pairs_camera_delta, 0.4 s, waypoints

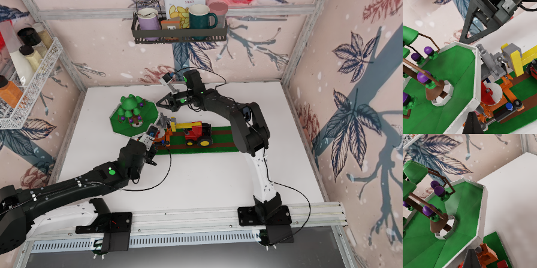R -179 -125 916, -96 18 23, 13 -45 89, 0. L -207 6 832, 8 -62 78, 85 45 28, 0. Camera 893, 0 -55 -83

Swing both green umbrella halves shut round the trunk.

R: position x=-2 y=+2 z=+1 rotation rx=-0.2 ry=-0.4 rz=-0.3 grip=+1 | L: position x=-2 y=-2 z=+0 rotation rx=+0.4 ry=-0.4 rz=-0.1
